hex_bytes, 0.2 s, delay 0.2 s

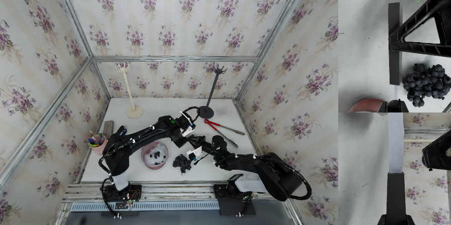R 138 748 424, -77 25 59, -18 -97 17, 17. L 76 716 391, 25 95 19, 59 1 -81, 13. Camera 874, 1 76 65, 100 -1 0

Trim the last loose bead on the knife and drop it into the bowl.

800800800800800800DEB7DF8088847F8804803E7A
